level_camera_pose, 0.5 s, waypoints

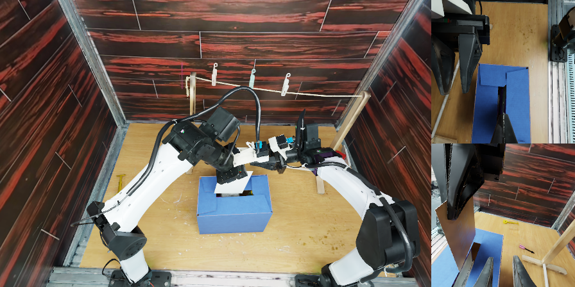R 118 593 410, -99 8 -11, -12 -17 98, 24. L 79 559 337, 60 79 7, 7 3 -100, 1. Camera 893, 0 78 63, 100 0 0
R530648353401508489488483598024 L520640334560579507507503400001

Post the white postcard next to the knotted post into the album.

R530648353401509489487483598024 L524640335561579504504502400000
